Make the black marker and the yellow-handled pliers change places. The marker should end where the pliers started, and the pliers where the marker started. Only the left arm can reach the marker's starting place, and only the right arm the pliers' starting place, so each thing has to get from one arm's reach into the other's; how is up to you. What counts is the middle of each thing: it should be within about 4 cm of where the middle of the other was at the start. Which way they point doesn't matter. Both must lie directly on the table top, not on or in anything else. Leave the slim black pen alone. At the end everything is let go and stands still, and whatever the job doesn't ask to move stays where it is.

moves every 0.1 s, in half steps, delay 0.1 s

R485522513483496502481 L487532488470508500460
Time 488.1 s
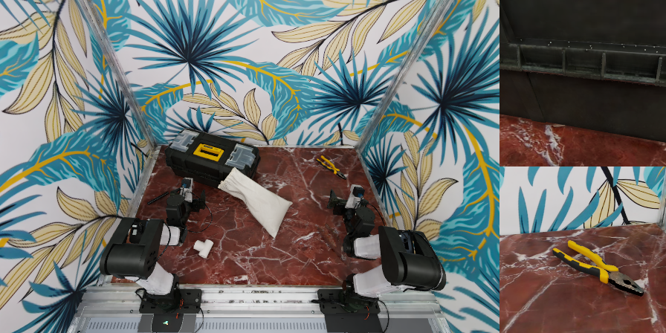C550 R600687370509513599600503491092 L440696378506529595599506492092

R467546526464490502481 L473564478441516499460
R444538552455482500490 L440544478425522499472
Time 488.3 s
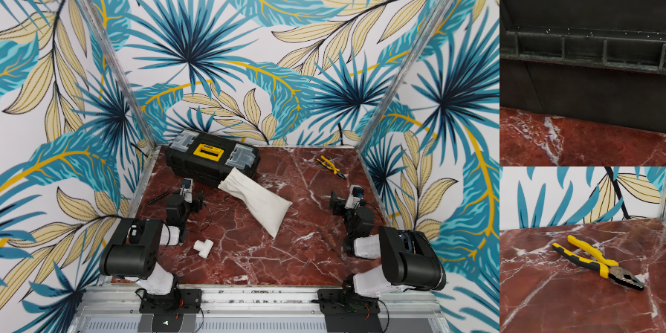C550 R599691370507521598600504492074 L437700377507539592599505491053

R423520567453476498500 L425514478421526498493
R411504584452470497500 L410490465418530498500
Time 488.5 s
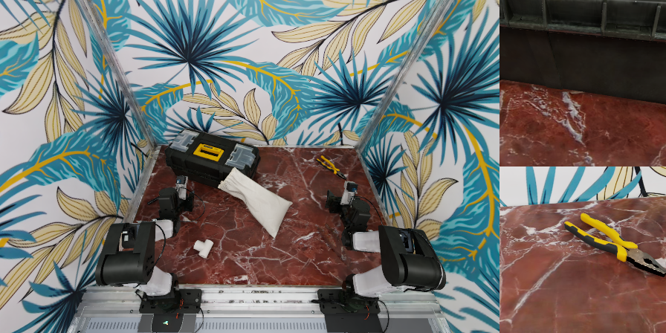C550 R593692377501530595600504498074 L428699379508552585599504488046

R408502589448466495500 L409484445415532497500
R429514597441462493500 L409490421412532500500
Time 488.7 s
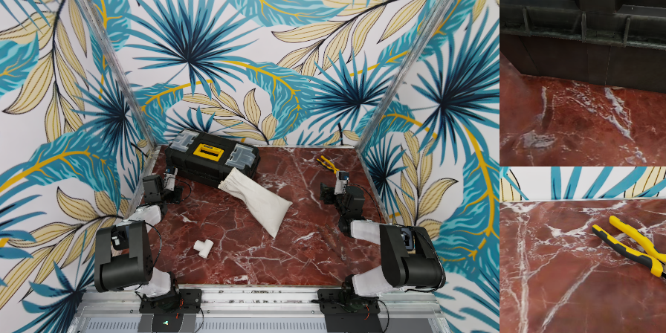C550 R587687386494537593600503505074 L417692380508564576599505485046

R446530596434456492500 L413504404408532498500
R507540571431454489500 L426512400415530500500
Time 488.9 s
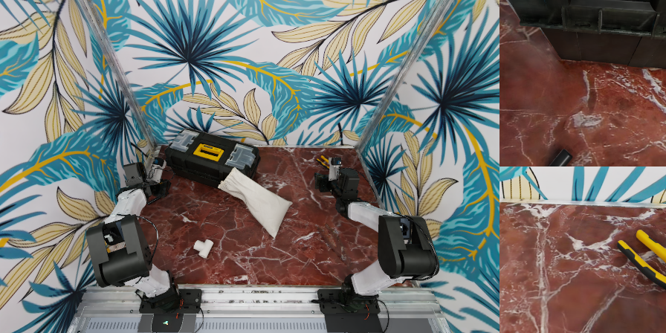C550 R582686398487548587599502514074 L405689377509577563598505480046

R557536546431454489500 L432506405425528499500
R610528513434458489500 L452506425445522501500
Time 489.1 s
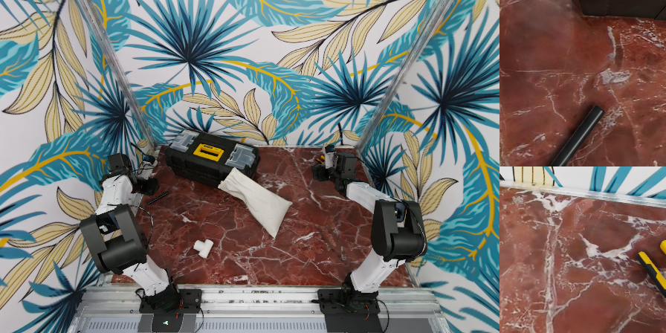C550 R586686406481560578597501523074 L397688373510587549597503475046

R625520494438460488500 L460504445459516502500
R603518481447460491500 L484508458472510498500
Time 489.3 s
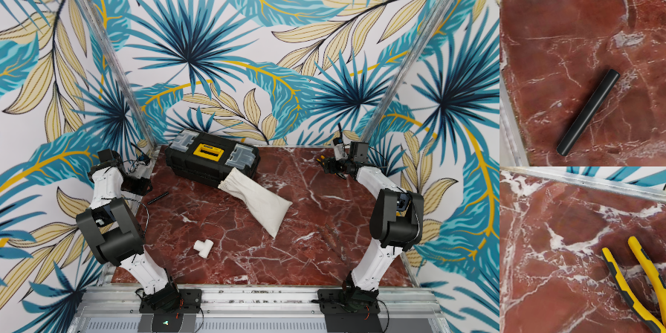C550 R601685411480570569596499528074 L393688370511591540596502471046

R581520480454462493500 L498508470482506497500
R555524486465470496500 L506506476486504496500
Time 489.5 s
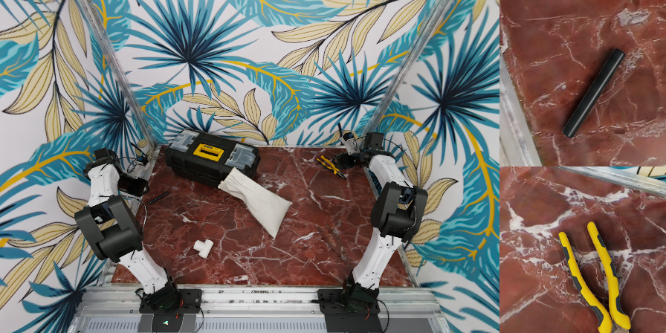C550 R612684413480576561594498534074 L392688368511593536595501469046

R540522497476476500500 L504504483492502497500
R512520492483484502500 L502502487495502497500
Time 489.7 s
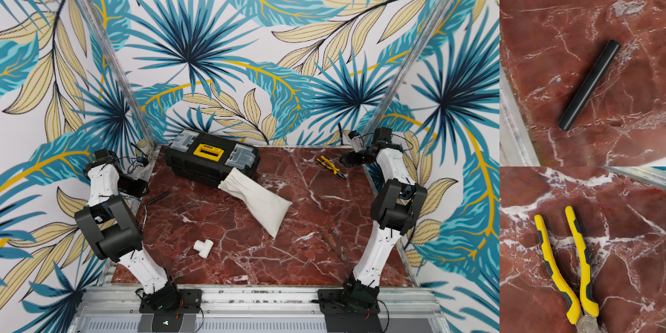C550 R617685414479580556592498538074 L392689367511593534595500468046

R495514488488488505500 L502500490495502497500
R485508483492490507500 L501500492
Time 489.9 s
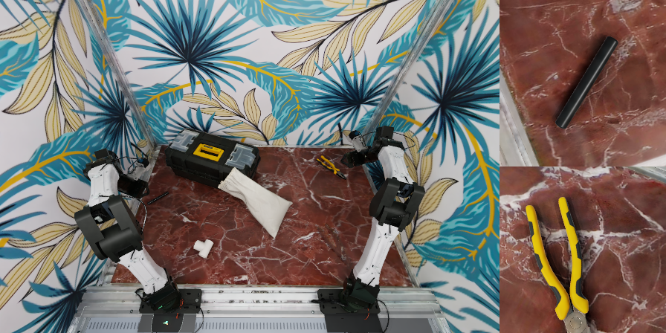C550 R618687414477582553591499540074 L392689367512594533595499468046

R486500491497492505500 L499500496
R489498496497494505500
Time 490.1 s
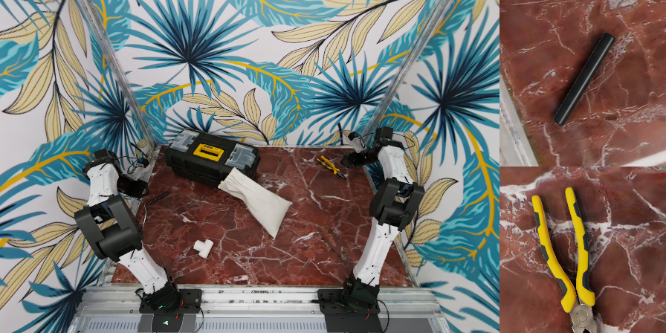C550 R618687413477582552591500542074 L392688366512594532595499468046

R490498498500496506500
R492498499
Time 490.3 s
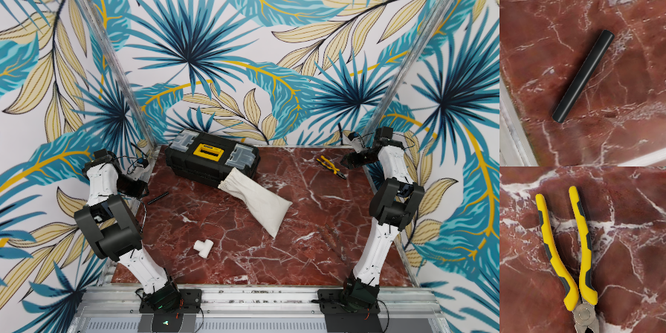C550 R617686413476582551591500542074 L392689366513594532595498468046

R495502497
R497504497
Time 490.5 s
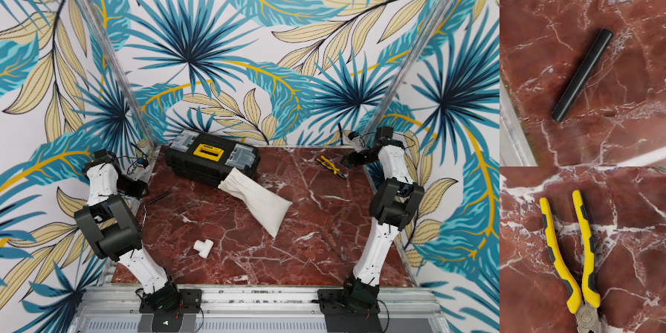C550 R617686413474582551590501543074 L392689366513594532595498468046

R499504498
R500504497
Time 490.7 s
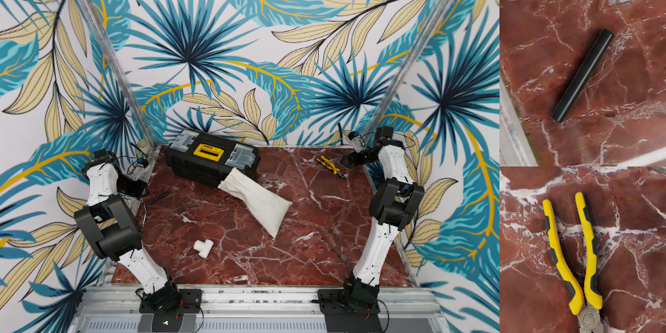C550 R616686413474582552590502543074 L392689366513594532595498468046

R500506497
R502506499
R502504499
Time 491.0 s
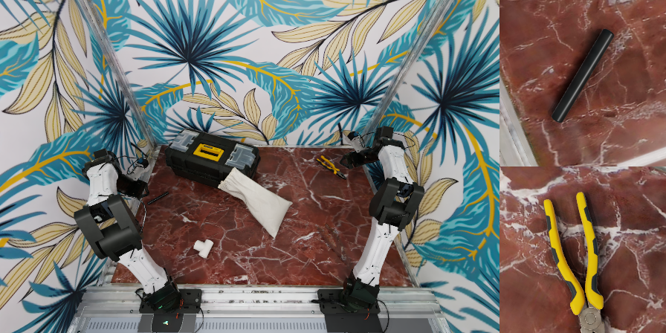C550 R616687413473582551590502543074 L392689366513594532595498468046

hold
hold
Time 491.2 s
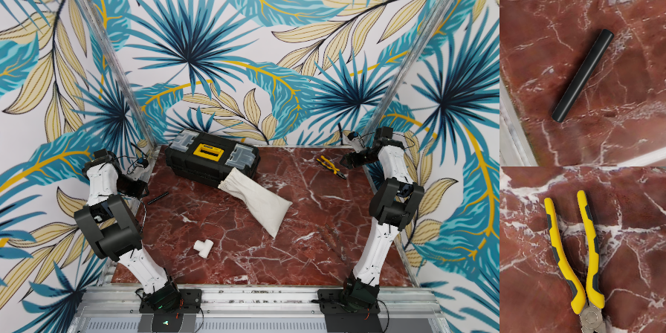C550 R616687413473582551590502543074 L392689366513594532595498468046

R493516517508484501500 L508514515504526502500
R485530532520470501500 L517528528505554503500
R482572546520462504500 L523550538505574503500
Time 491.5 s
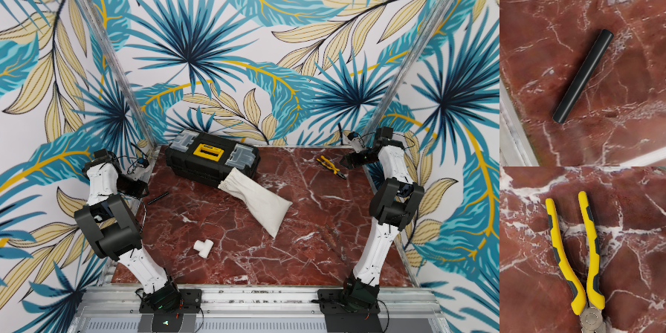C550 R616688414471580552588501548074 L392690367514594531592499460046

R482606553518462505500 L529564541504586502500
R480612547512472505500 L528576547504576502500
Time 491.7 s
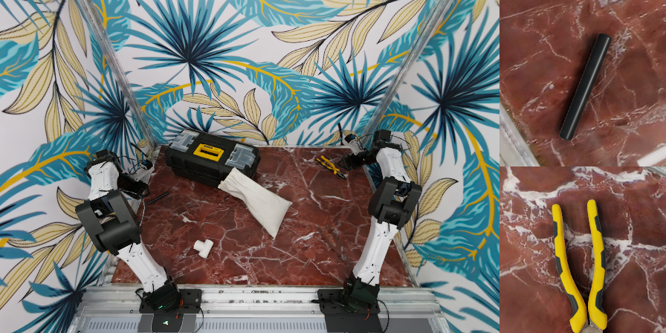C550 R614697417464578551583502555074 L392696370519594528583500444046

R480594541510482502500 L523580554506564500500
R482554537513488499500 L523576541504542499500
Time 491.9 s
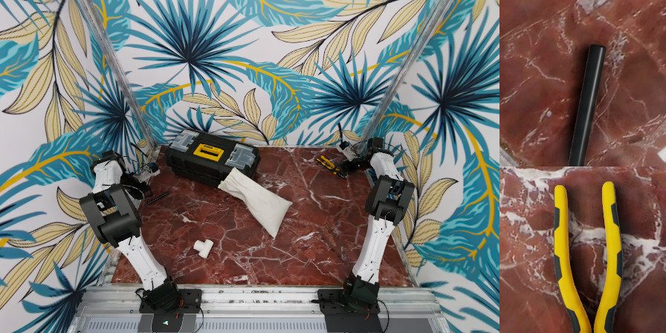C550 R614709418460579548581505559074 L393703374524594524572499431046

R479534534511492498500 L522568528504526499500
R478528527508494501500 L522552516503514497500
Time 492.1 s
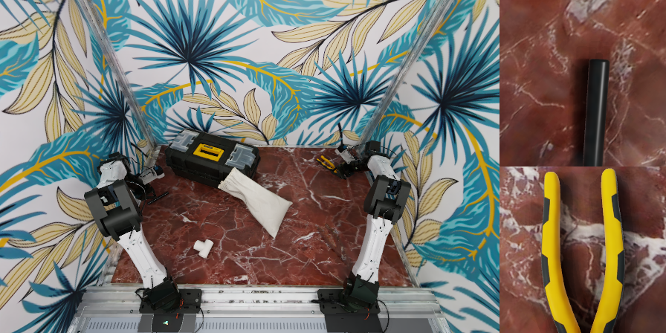C550 R614711420460577549580503560074 L393709377525594522567500426046

R476532521504494502500 L522546507502510496500
R475530517 L523546499499506496500
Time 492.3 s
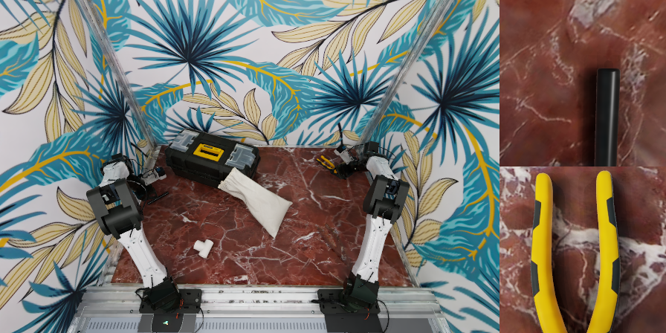C550 R613714421460577550580503560074 L393711378525594523565502424046

R477526513 L522546494498506494500
R480518510 L523538493498504494500
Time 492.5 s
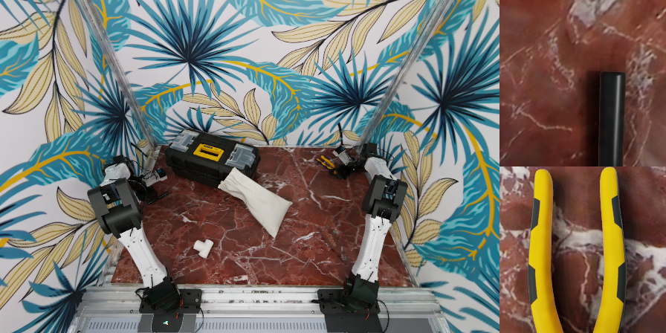C550 R613715422460577550579502561074 L393714378525594523565501424046

R480516507 L523532493498504494500
R480516504 L523524493496504493500
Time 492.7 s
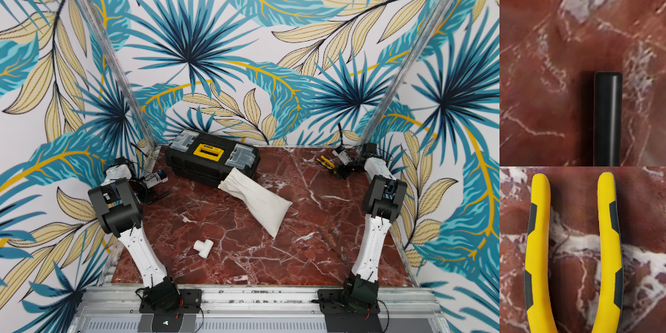C550 R613715423460576551579501561074 L393716378525594523565501424046

R479516503 L522518494496504493500
R480516502 L523516493496504493500
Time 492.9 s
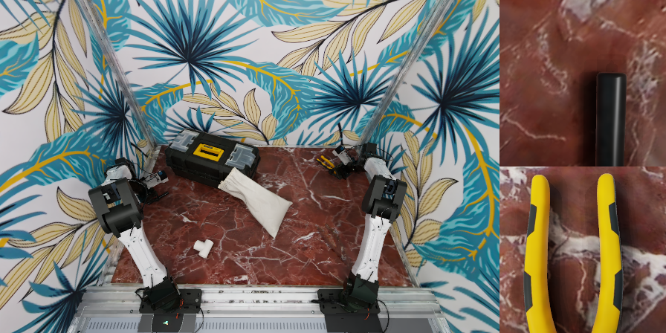C550 R613715423460576551579501561074 L394717378525594523565501424046

R480516502 L522512494498504494500
R483516502 L522508494498502494500
